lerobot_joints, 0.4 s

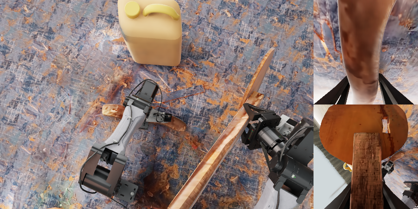R joints -8 95 110 -74 -40 69, 381 -121 335, 48 59 -65, -72 -16 -68, 51. L joints -2 100 59 -50 1 73, 284 175 20, -3 0 -100, -97 -26 3, 61. Camera 212 78 1137, 12 5 -99, 38 -92 0
{"right_j1.pos": -8.2, "right_j2.pos": 94.6, "right_j3.pos": 110.0, "right_j4.pos": -73.9, "right_j5.pos": -40.1, "right_j6.pos": 69.4, "right_grip.pos": 56, "left_j1.pos": -1.9, "left_j2.pos": 100.4, "left_j3.pos": 59.2, "left_j4.pos": -49.7, "left_j5.pos": 0.8, "left_j6.pos": 73.2, "left_grip.pos": 66}

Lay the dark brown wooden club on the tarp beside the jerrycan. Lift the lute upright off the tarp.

{"right_j1.pos": -8.2, "right_j2.pos": 95.0, "right_j3.pos": 110.1, "right_j4.pos": -74.0, "right_j5.pos": -39.7, "right_j6.pos": 69.1, "right_grip.pos": 11, "left_j1.pos": -2.4, "left_j2.pos": 99.9, "left_j3.pos": 58.5, "left_j4.pos": -48.7, "left_j5.pos": 0.3, "left_j6.pos": 73.6, "left_grip.pos": 100}
